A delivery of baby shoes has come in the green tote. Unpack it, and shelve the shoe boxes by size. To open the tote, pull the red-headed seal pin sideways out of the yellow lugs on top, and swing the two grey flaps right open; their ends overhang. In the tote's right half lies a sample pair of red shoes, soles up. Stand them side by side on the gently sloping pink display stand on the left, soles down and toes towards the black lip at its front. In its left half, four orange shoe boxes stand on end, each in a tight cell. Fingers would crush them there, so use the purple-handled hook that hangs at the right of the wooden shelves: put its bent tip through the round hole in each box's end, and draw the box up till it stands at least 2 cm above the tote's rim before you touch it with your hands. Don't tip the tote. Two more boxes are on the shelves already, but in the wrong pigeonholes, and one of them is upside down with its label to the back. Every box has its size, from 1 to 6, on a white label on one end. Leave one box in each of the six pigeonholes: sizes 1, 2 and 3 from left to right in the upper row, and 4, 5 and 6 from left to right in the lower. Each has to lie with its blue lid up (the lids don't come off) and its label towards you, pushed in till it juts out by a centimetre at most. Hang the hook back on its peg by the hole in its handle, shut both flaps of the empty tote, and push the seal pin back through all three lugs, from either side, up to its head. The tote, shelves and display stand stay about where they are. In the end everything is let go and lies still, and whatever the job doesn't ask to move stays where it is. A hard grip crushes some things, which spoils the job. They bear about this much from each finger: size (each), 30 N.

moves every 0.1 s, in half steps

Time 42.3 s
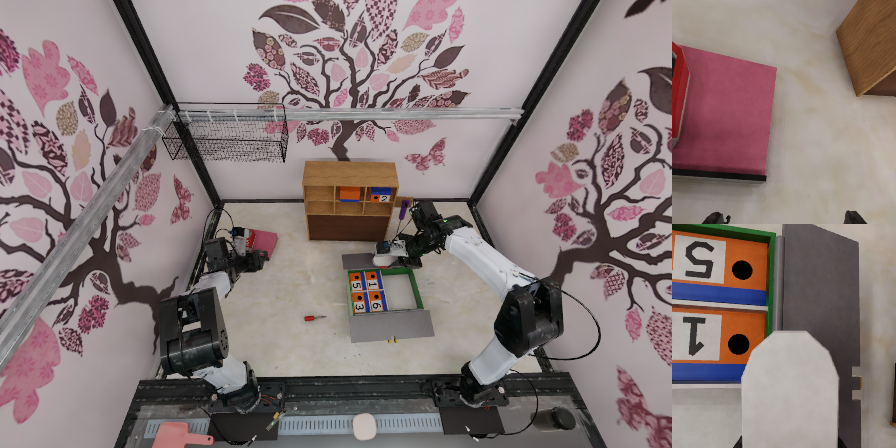C550 R544685364444582515489475596036 L440700380536556575592464483059

R391414556586454571500 L629402435507510420508
R396392545592450570500 L629404431501514421505
R406374523596448570500 L627404431494518422508
R414362510600446567500 L626406427490522423505
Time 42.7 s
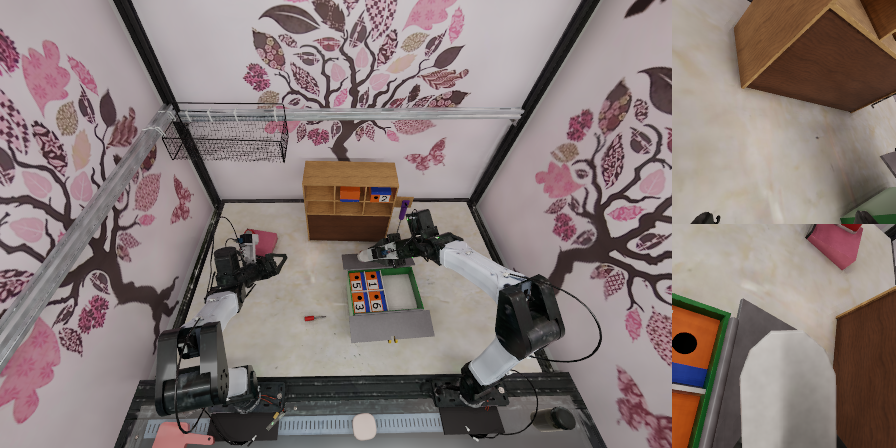C550 R532684370423560523484447583036 L458690370556541572574436479067

R430360481602444565500 L624408427484526426508
R441360461603444561500 L623412424478530427505
R458364438606442556500 L621410424473532431500
R467366422608442554500 L619410422469536434500
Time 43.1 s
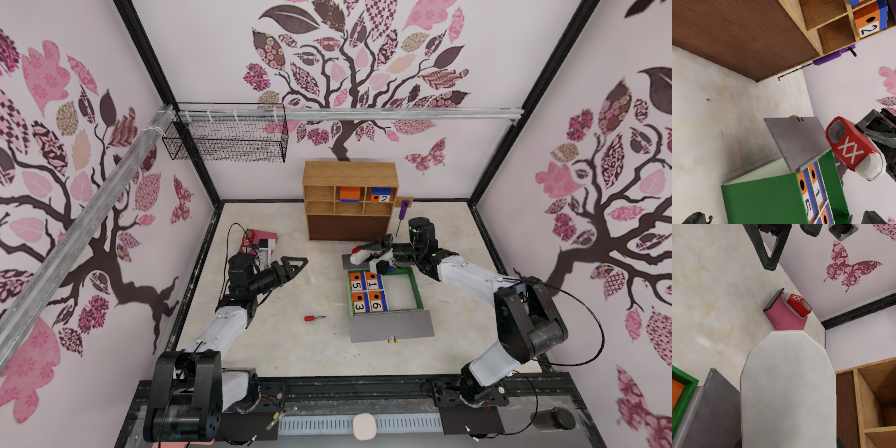C550 R522676365405526518486415551036 L481678357580522556540411479074

R481378406607444550500 L617408422466538439500
R491390394605446546500 L613412423463540443500
R500410409585460535500 L606416426462540451500
R503426431565472526500 L598420432465540459500
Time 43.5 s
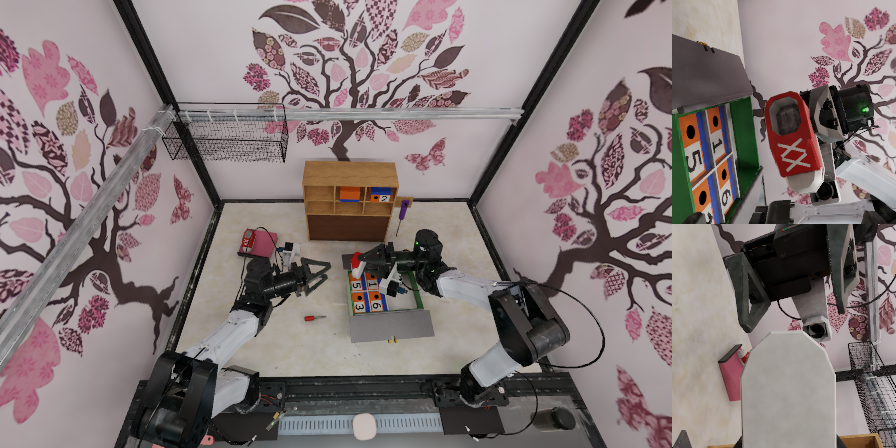C550 R520669353400505501495402518036 L501668345594508533511401492074

R505434457548484519500 L573438450475530472500
R506444473534490513500 L552452469485520480500
R505450483526494510500 L525458490496510488500
R506456487522496509500 L510462500503502491500
